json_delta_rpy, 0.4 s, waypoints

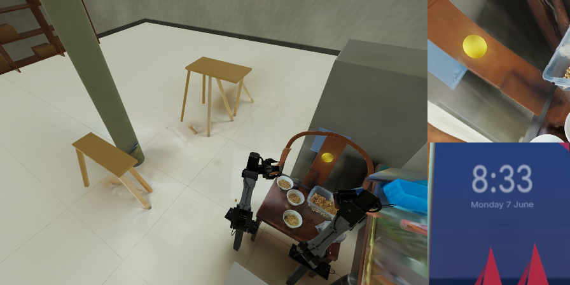R 177 -216 401, 80 8 -60, -49 -51 -71, 77. L 248 132 329, 69 -70 -18, -63 -46 -62, 74. Camera -623 10 1265, 61 41 -67, 55 -83 0

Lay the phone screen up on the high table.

{"right": {"position": {"x": -13.7, "y": -104.1, "z": 0.8}, "rotation": {"roll": -21.7, "pitch": 6.5, "yaw": -13.1}, "grip": 0.65}, "left": {"position": {"x": 0.9, "y": 64.2, "z": -60.4}, "rotation": {"roll": 4.1, "pitch": 18.7, "yaw": 17.7}, "grip": 0.60}}
